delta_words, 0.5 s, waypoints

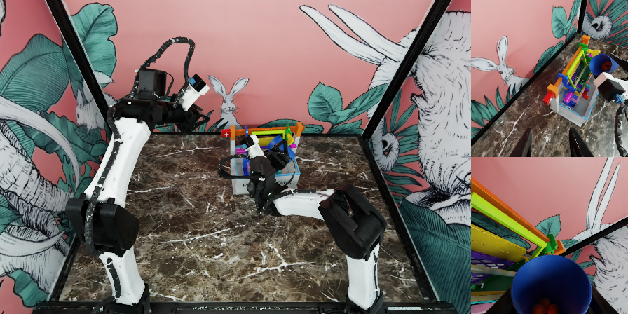R 149 658 598, 43 0 90, 51 -82 -24, 60. L -92 523 601, 64 54 55, 61 9 -79, 35. Camera 887, 1 76 64, 100 -1 0

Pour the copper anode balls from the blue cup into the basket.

R left 1 down 5 away 7 tipnear 2 tipright 3 close 17 L right 0 open 1
